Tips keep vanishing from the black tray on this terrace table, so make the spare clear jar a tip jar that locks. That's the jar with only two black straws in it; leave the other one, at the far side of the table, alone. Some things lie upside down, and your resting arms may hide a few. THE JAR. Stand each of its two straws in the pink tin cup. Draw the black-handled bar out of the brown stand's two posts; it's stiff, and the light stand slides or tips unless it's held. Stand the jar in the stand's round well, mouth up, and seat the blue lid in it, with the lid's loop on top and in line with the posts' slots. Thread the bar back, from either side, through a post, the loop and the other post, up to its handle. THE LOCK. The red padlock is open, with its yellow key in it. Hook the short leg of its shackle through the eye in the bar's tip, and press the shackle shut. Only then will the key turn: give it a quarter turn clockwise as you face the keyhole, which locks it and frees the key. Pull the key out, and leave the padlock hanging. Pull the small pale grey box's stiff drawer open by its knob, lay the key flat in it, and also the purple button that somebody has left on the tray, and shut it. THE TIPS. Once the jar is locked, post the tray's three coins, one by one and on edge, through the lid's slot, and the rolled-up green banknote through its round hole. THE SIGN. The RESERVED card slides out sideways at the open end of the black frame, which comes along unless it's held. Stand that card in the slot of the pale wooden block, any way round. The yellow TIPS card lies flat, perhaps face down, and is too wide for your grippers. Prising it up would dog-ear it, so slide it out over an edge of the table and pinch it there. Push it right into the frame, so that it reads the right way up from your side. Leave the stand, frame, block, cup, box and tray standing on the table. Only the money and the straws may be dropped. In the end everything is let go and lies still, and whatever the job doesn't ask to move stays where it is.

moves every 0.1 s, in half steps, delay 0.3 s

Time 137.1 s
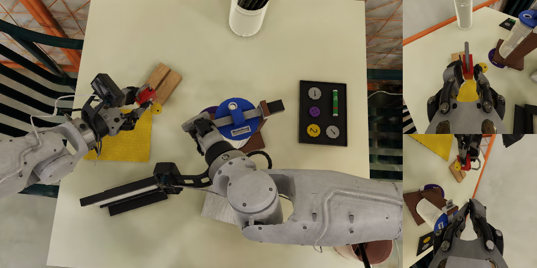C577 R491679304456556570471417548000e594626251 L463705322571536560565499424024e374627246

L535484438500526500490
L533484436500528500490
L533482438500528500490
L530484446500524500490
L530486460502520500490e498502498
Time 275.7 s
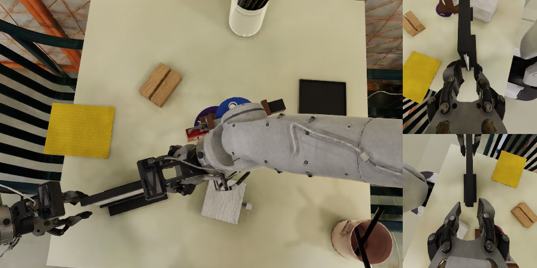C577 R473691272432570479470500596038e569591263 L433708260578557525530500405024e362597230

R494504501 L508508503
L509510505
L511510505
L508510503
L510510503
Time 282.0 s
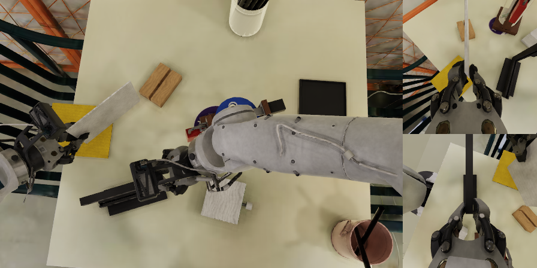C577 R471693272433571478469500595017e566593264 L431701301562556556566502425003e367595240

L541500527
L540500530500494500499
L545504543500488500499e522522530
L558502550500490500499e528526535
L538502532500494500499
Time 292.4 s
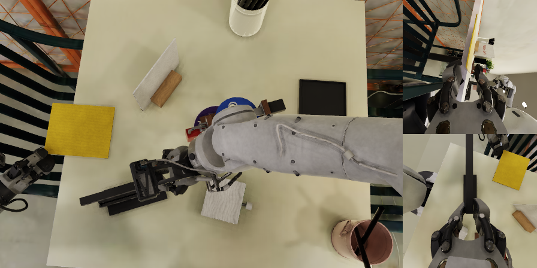C577 R471693272433571478469500595017e566593264 L398731294566518573504402520026e372650214

L510502513
L503500506
L500502500500500500474
L502500502500500500474
L502500502500500500485
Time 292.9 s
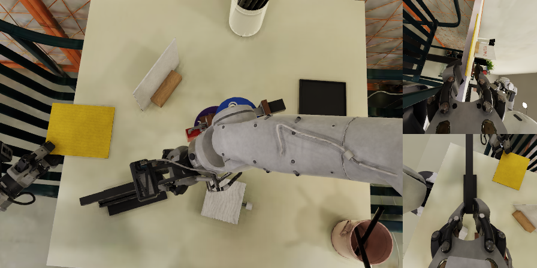C577 R471693272433571478469500595017e566593264 L401732297565517574503402520026e373652214

L502500500498500500495
hold
hold
L500476496
L500450496
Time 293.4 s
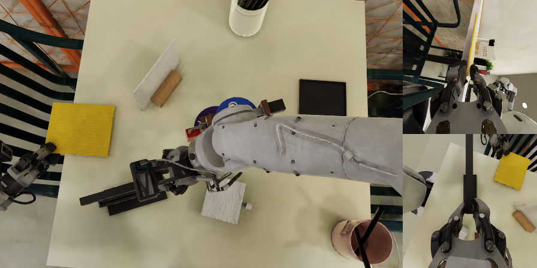C577 R471693272433571478469500595017e566593264 L401731298565517574503402520006e374652214

L502436496498500498497e460446468
L506438495496500496500e466450468
L500442500488492487500
L496452502478486480500
L500460500473484479498
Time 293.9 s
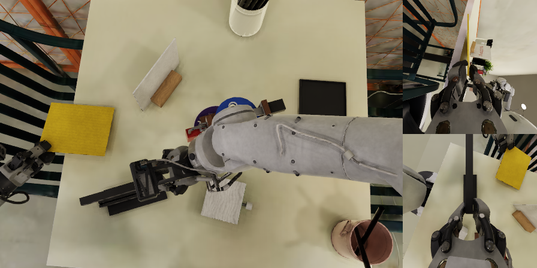C577 R471693272433571478469500595017e566593264 L401722298564519574503403522003e367643210

L502460500474484481498
L504462500474484481498
L504462500472486481498
L504464498472486481498
L504464498474486481498
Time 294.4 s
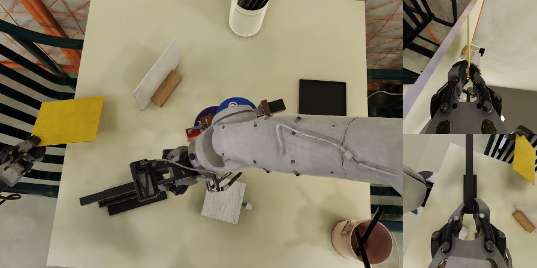C577 R471693272433571478469500595017e566593264 L400712298558524578485409539003e360630207

L506466495472486481498
L504464498472486481498
L504462496472486481499
L503462494472486483498
L503462490470486483499
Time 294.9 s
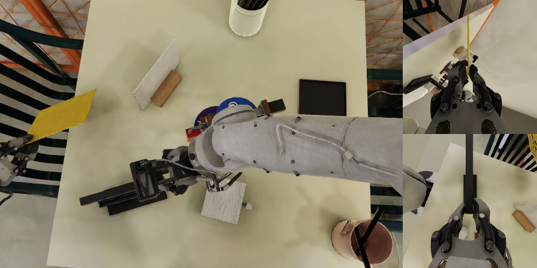C577 R471693272433571478469500595017e566593264 L399703298551536578460429559003e357612209

L502462486470488481499
L502460484472488481499
L500456482472486481499
L497454476472488481499
L495454474472490481499
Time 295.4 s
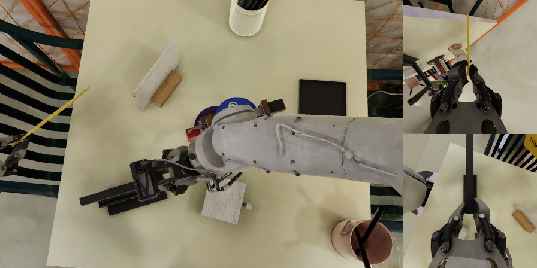C577 R471693272433571478469500595017e566593264 L399694295547549573441456568003e358594212

L496472486483494492499
L500488498
hold
hold
hold
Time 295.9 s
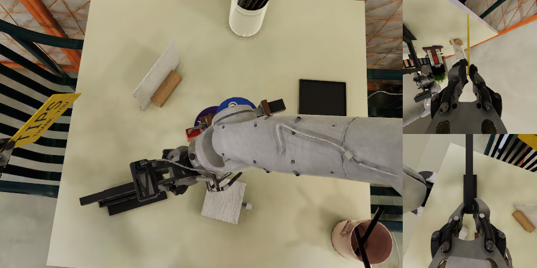C577 R471693272433571478469500595017e566593264 L398685291548558566431479569003e362579214

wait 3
L523516505503512488499
L548532513503524475499
L554542512503526471499
L552538512505526473499
L536528480503524475499
L521518453504522479499
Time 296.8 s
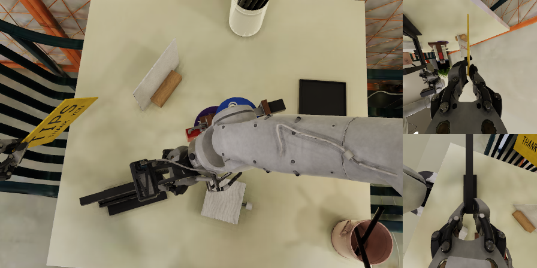C577 R471693272433571478469500595017e566593264 L405689291562551560437486577003e359588213

L489512439497516494499
L466506435493508507499
L456502435493506513499
L476502450495504507499
L474506453493504509499
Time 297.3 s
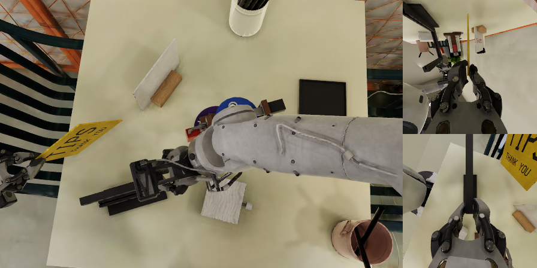C577 R471693272433571478469500595017e566593264 L410693283579540547451493587003e357602211

L465504444491506513499
L456506435490506515499
L471504455493504511499
L474510453489506511499
L471514441488508516499
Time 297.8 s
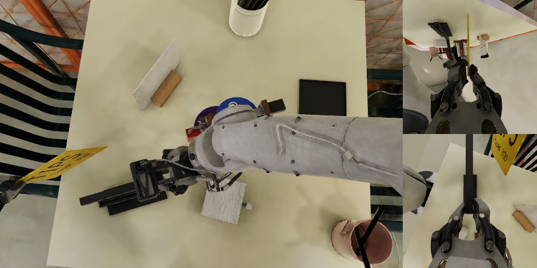C577 R471693272433571478469500595017e566593264 L403693271576549542455492589003e359590214

L464518432486510518499
L477514454489506511499
L481510460489506511499
L483506456487510512499
L483506456487510512499
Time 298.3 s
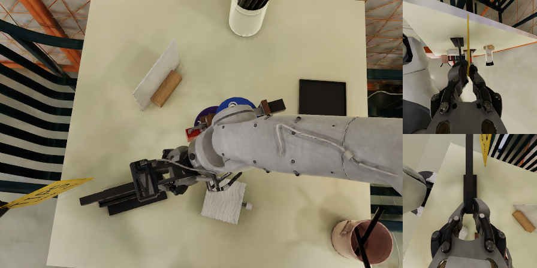C577 R471693272433571478469500595017e566593264 L395696258572562533462495592003e362582217

L486506463491508509499
L491504471493506507499
L502506486494502505499
L511508495
L516508500
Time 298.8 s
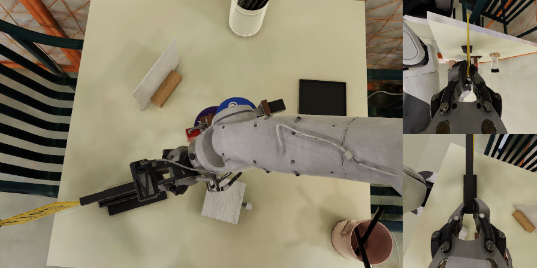C577 R471693272433571478469500595017e566593264 L390698248567571522469500595003e364578219

L514508502
L514508502
L514508500
L512506499
L508502499
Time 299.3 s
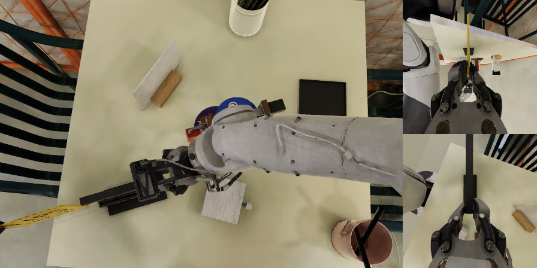C577 R471693272433571478469500595017e566593264 L392699247566573520470501595003e364577219

hold
hold
hold
hold
hold
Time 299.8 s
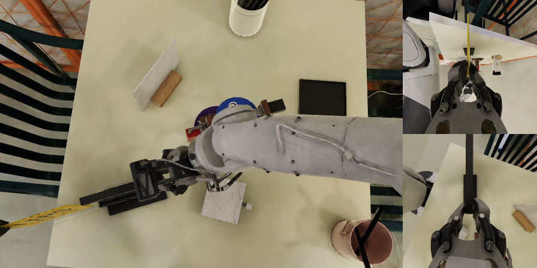C577 R471693272433571478469500595017e566593264 L394700247566573520470501595003e364578219

hold
L513500507502502496499
L528500513503502490499
L528500513503502492499
L519500510
L511500507498500504499
L509498505499500506499
L504496502499502506499
L500498500499500506499
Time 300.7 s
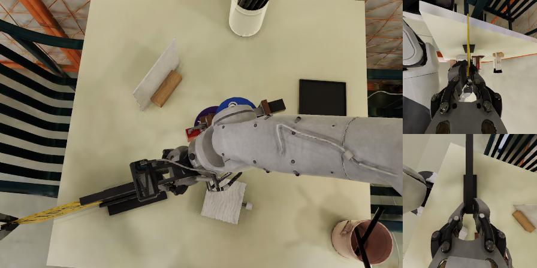C577 R471693272433571478469500595017e566593264 L399700249569570520471501596003e363580219

L500500498
L500502496498500504499
L497502494
L497502492498500504499
L497502492
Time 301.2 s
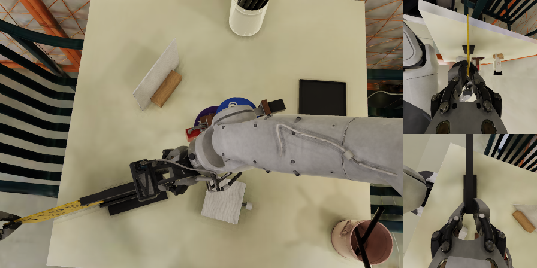C577 R471693272433571478469500595017e566593264 L400700250566573520470501596003e364578219

L497502492498502504499
L499502490
L499502490496500504499
L497502492497500506499
L496502496497500506498
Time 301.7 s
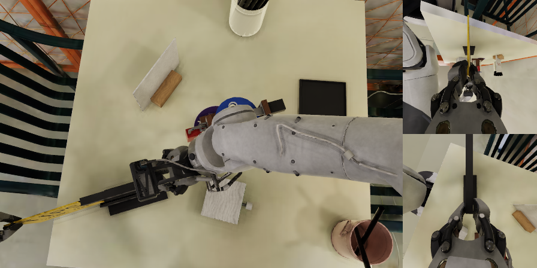C577 R471693272433571478469500595017e566593264 L400700249564574520470500596003e365577219

L494502499497500506498
L494502501495502507498
L496502502495502507498
L496500502493500507498
L500498502495500507498
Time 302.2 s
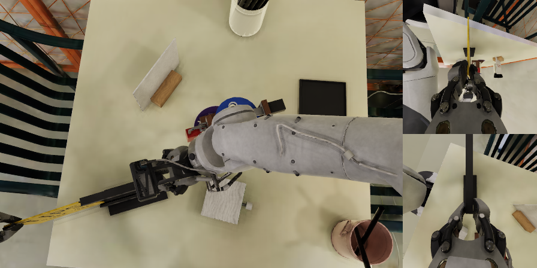C577 R471693272433571478469500595017e566593264 L400700249562576519470501595003e365575220

L504498504496502504498
L504498502498500504498
L504498498502500504498
L506498495
L506498495502502502499
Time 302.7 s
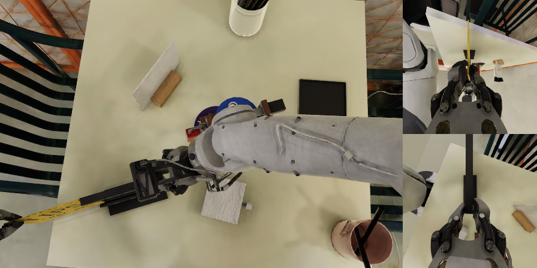C577 R471693272433571478469500595017e566593264 L400700250558580515470504595003e367573221

L506498495504502502499
L507498493
L509498493502500502499
L509498493
L508496497
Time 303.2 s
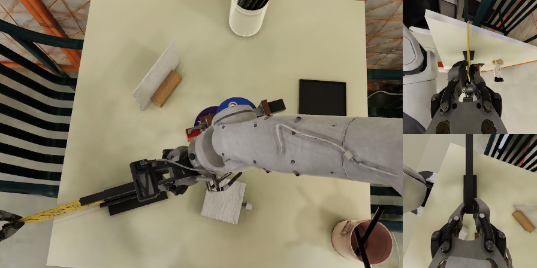C577 R471693272433571478469500595017e566593264 L400700250555581517470500596002e367572220

L508496501496502498499
L506496503
L507496507496500498499
L507496507
L507496509498500498499
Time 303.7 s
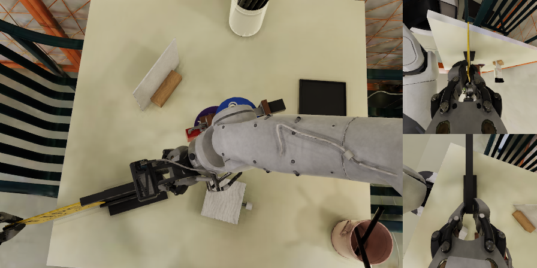C577 R471693272433571478469500595017e566593264 L401700249554583517471500596003e368571220

L511494507500500502499
L515492504504500504499
L519490504
L523490503500500500498
L523490505
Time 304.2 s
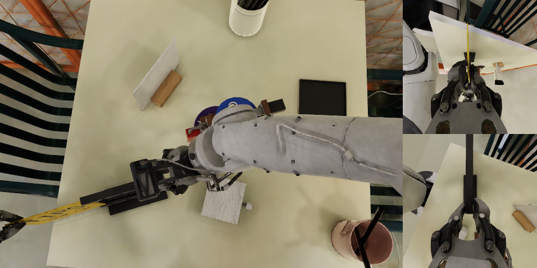C577 R471693272433571478470500595017e566593264 L401700250552584515470502595003e368570221

L523490505
L521492506501502494498
L521492506501502494499
L521492506503502494498
R496500498 L521492504503502494499
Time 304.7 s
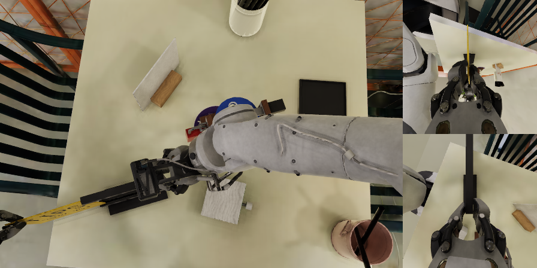C577 R471693272433571478470500595017e566593264 L401700250548586515470501595003e370568221

R496500498 L521492504501500494499
R496500498 L521492504501500494499
R496500496 L521492504501500494499
R496500496 L521492504501502494499
R496500496 L521492504501502494499
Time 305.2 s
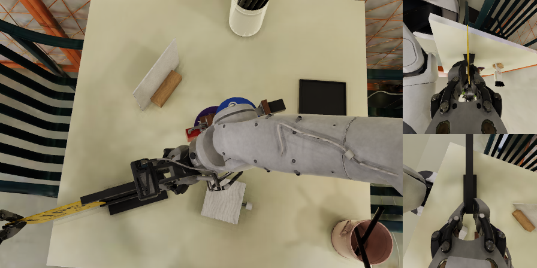C577 R471693272433571478470500595017e566593264 L401700250548586514470501595003e370568221

R496500496 L521492504501502494499
R496500496 L521492504503502494499
R496500496 L514492502502500496499
R496500496 L508494501500500498499
R496500496 L502496500
R496500496 L498498500500500502499
R496500496 L498498500
R498500496 L496496498
L494492499500502502499
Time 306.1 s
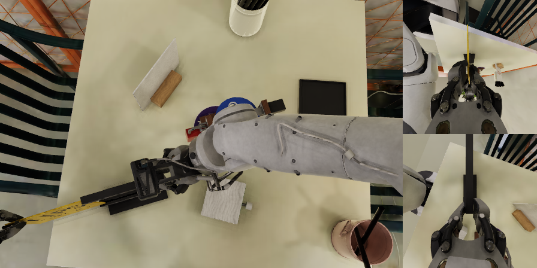C577 R471693272433571478470500595017e566593264 L401699250548586514470501595003e370568221

L492492497
L492492497500500504499
L494496497
L496498498
hold
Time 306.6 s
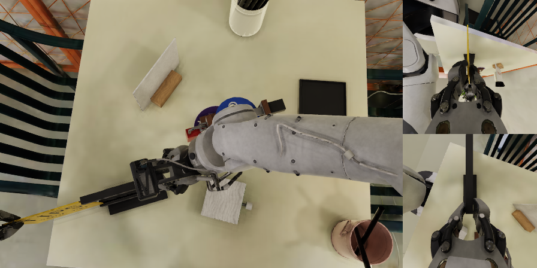C577 R471693272433571479470500595017e566593264 L400698249547587514471500596003e371566221

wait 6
L500500500498500504499
L500498500499500506499
L504500502
L504504504
L504506502500500502499
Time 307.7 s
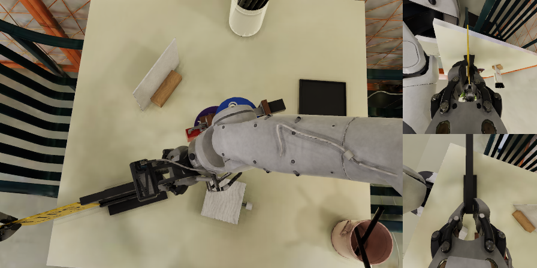C577 R471693272433571478470500595017e566593264 L399698249545588514470500595003e372565221

L502506502
L504506500
L504508500498500502499
L502506500
L504502502
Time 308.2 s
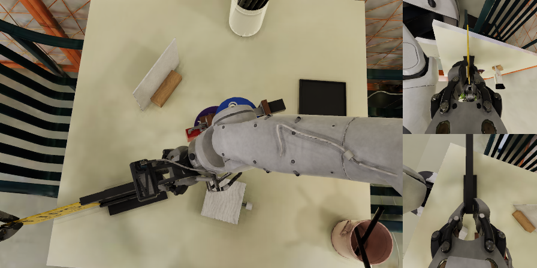C577 R471693272433571478470500595017e566593264 L399699249542589514470499596003e372565221

hold
hold
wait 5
L502498498
L504498498498498502499
L506496497
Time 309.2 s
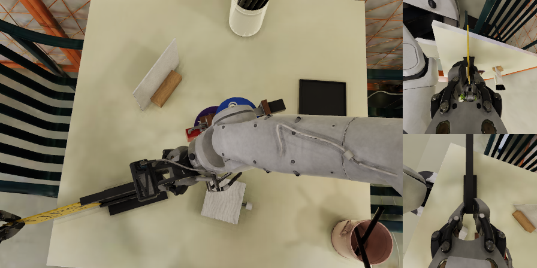C577 R471693272433571478469500595017e566593264 L400699249542590514470499596003e372566222

L508494501498500502499
L508494503
L509494505500502504499
L508494503
L509496505
L509496505
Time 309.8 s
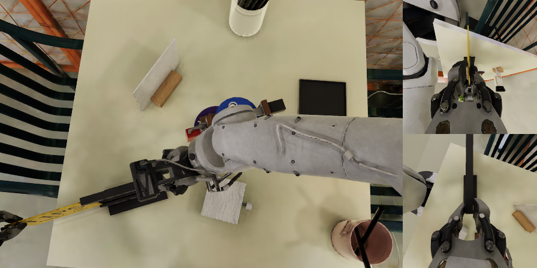C577 R471693272433571478469500595017e566593264 L401699249539591512469500595003e372565222

L508496503
L506498501
L502498502
hold
hold
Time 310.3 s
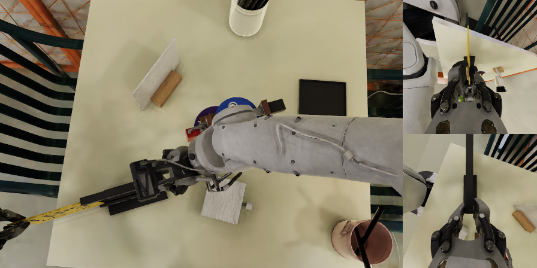C577 R471693272433571478469500595017e566593264 L402698250538592512470500595003e373564222

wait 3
L511498505
L517498506498500502499
L521496508
L521496508500502502499
L521498508500502504499
L521496508
L535498510
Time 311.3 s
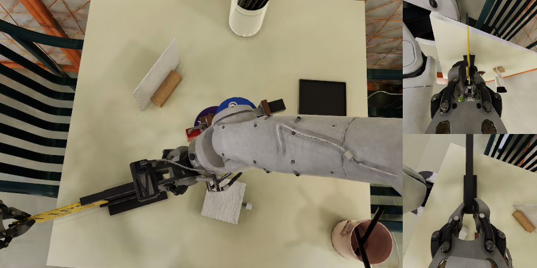C577 R471693272433571478469500595017e566593264 L406698251537592512470500595003e373564222

L546500515
L554500516
L552500514
L552500514
L554500516
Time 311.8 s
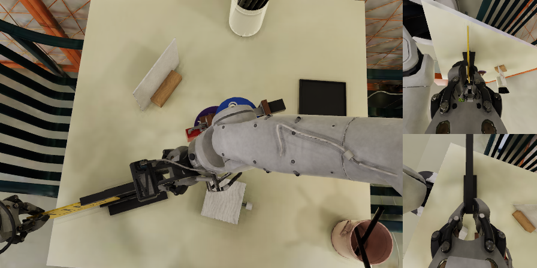C577 R471693272433571478469500595017e566593264 L412697253535593512470500595003e372565222

L544500511
L529500507
L514500502
L506500501
L502500500498500500519
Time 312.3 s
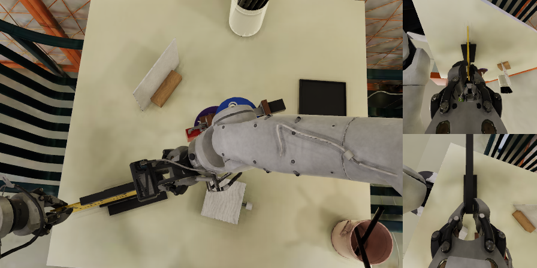C577 R471693272433571478469500595017e566593264 L424697257536593512471499596003e369571224

L502500500498500500519
L500500500500500500515
hold
hold
hold
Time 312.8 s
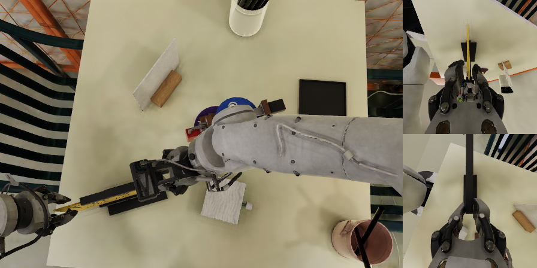C577 R471693272433571478469500595017e566593264 L426697257536593511471500596018e368572224

hold
L498516498504500483500
L498530498508500469500
L487542495508496465500
L487542495508496465500
L487530495504498481500
L489526495502498484500
